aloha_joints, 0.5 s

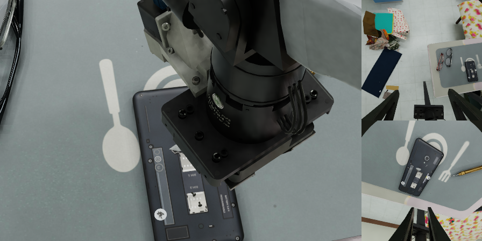R joints 34 100 75 -67 2 1, 258 -92 94, 0 -4 -100, 55 -84 3, 27. L joints 14 77 98 -83 6 10, 278 311 308, 47 1 -88, 3 -100 1, 92. Camera 6 1 682, 43 -8 -90, -4 -100 7
[0.243, 1.347, 1.703, -1.446, 0.105, 0.181, 1.00, 0.597, 1.745, 1.314, -1.163, 0.030, 0.014, 0.30]

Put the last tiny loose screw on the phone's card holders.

[0.243, 1.347, 1.703, -1.446, 0.105, 0.181, 1.00, 0.613, 1.637, 1.299, -1.246, -0.002, 0.029, 0.33]
